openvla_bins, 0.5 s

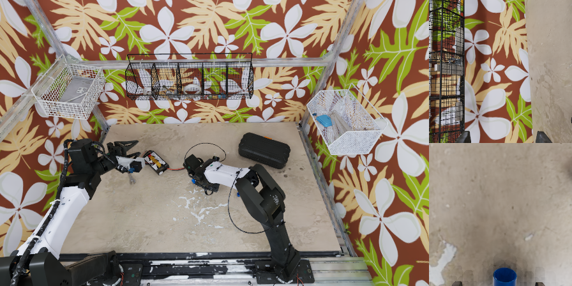R -15 186 960, 13 29 95, 94 27 -21, 49. L -294 20 780, 56 -39 73, -4 87 50, 44. Camera 874, -1 -65 -76

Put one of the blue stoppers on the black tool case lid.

127 128 128 128 128 128 137 128 128 128 128 128 128 121
